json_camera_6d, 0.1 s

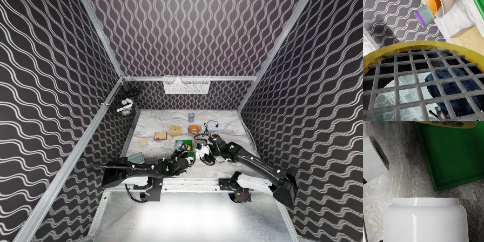R 147 240 756, -54 40 74, 27 -75 60, 64. L -4 186 768, 17 -61 77, -55 59 59, 70. Camera 887, -1 -63 -78
{"right": {"position": [0.147, 0.240, 0.756], "rotation": [-0.796, -0.526, -0.298, 0.271, -0.751, 0.603], "gripper": 0.064}, "left": {"position": [-0.004, 0.186, 0.768], "rotation": [0.815, 0.529, 0.238, -0.555, 0.590, 0.587], "gripper": 0.070}}

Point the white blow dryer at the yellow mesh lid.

{"right": {"position": [0.147, 0.241, 0.759], "rotation": [-0.796, -0.527, -0.298, 0.271, -0.751, 0.603], "gripper": 0.023}, "left": {"position": [-0.004, 0.188, 0.770], "rotation": [0.816, 0.533, 0.226, -0.551, 0.596, 0.584], "gripper": 0.060}}
